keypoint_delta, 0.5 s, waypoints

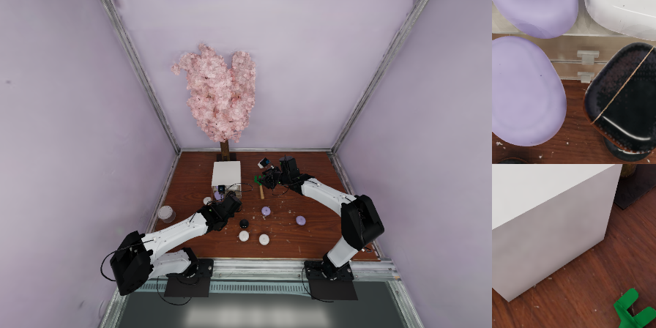R 78 701 501, -68 57 46, 56 0 83, 47. L -114 755 369, -6 73 68, 100 2 7, 50. Camera 876, -1 77 64, 100 1 0

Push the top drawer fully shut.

R500499500502501504497501496 L502490554503490507512492511
